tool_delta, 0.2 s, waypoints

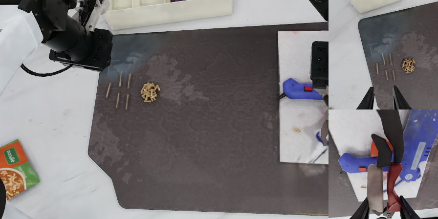R 183 627 294, 2 100 -5, 98 -3 -18, 45. L -236 595 378, 7 97 24, 96 0 -27, 27. Camera 719, -17 90 40, 98 18 0

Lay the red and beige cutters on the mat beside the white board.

R507552487504506497455 L500500500500500500501
